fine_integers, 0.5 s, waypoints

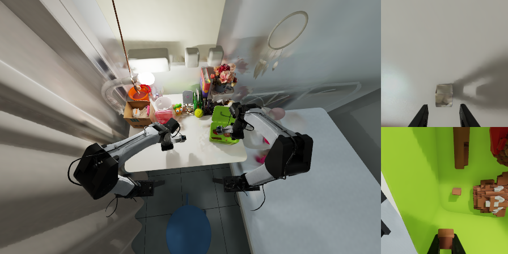R 262 -292 79, -22 -10 -97, 96 -21 -19, 15. L 241 123 38, 1 0 -100, -98 -17 -1, 37. Camera 51 2 730, 41 -3 -91, -4 -100 2
26192,-29153,7929,-23718,-19321,3555,1453,24085,12324,3778,-24012,20145,-52,3652

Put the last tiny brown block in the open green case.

26808,-28937,3534,-23149,-20066,3915,0,24091,12163,1923,-23872,20384,106,3706
